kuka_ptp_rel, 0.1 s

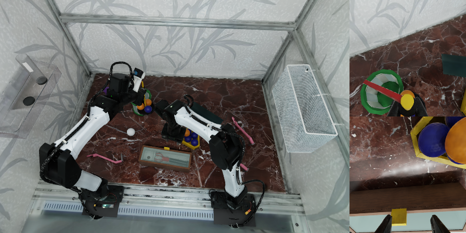R joints 47 116 98 -74 -7 61, 242 -14 100, -13 5 -99, -24 -97 -2, 43. L joints -20 85 74 -24 5 4, 416 136 263, 74 -36 -56, -44 -90 -1, 17. Camera -139 -43 972, 51 3 -86, 6 -100 0

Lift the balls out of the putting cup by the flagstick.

R: PTP_REL {A1 -1.69, A2 0.23, A3 0.06, A4 0.76, A5 -1.21, A6 0.28}
R: GRIP(44.0)
L: PTP_REL {A1 -1.29, A2 -1.44, A3 -3.14, A4 2.19, A5 -0.32, A6 -0.12}
L: GRIP(0.0)
